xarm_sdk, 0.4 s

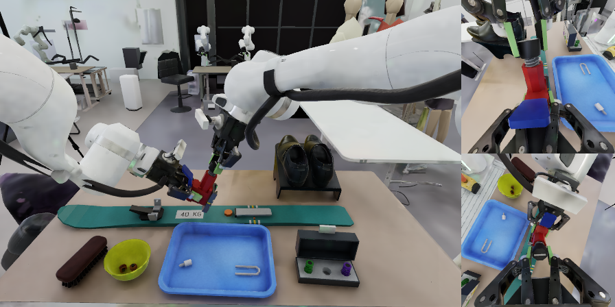R 550 52 201, -3 43 -90, 90 40 16, 34. L 547 107 107, 4 -81 -59, -100 -4 0, 45. Camera -99 1 590, 88 1 -47, 1 -100 0
right.set_servo_cartesian([550.1, 52.3, 201.3, 170.1, -23.7, 117.8])
right.set_gripper_position(349)
left.set_servo_cartesian([546.8, 107.4, 107.1, -179.7, -53.9, -87.7])
left.set_gripper_position(471)

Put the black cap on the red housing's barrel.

right.set_servo_cartesian([549.6, 53.8, 200.6, 190.4, -23.4, 69.3])
right.set_gripper_position(0)
left.set_servo_cartesian([547.5, 107.9, 107.6, -179.7, -53.9, -87.6])
left.set_gripper_position(52)
